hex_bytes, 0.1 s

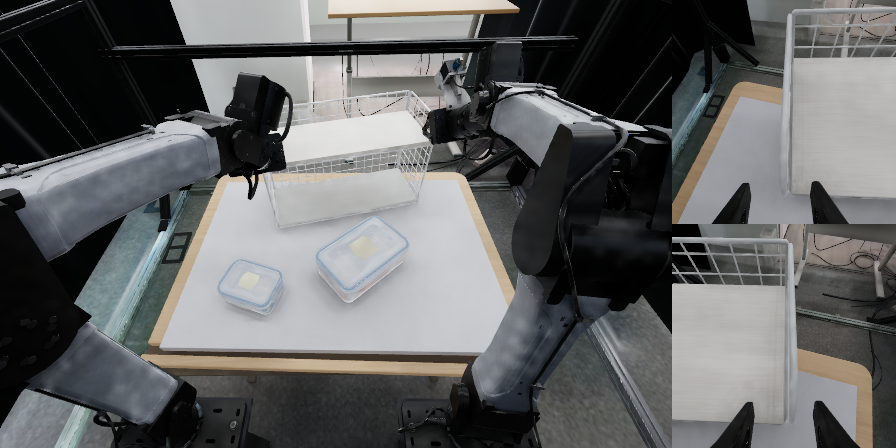R 215 355 583, -21 61 77, 97 1 25, 42. L -169 356 492, -23 61 76, 97 4 25, 42. Camera 585, -2 76 65, 100 2 0

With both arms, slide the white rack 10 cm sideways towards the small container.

8148038388077FF7F58D78057F78308067FB7F9907
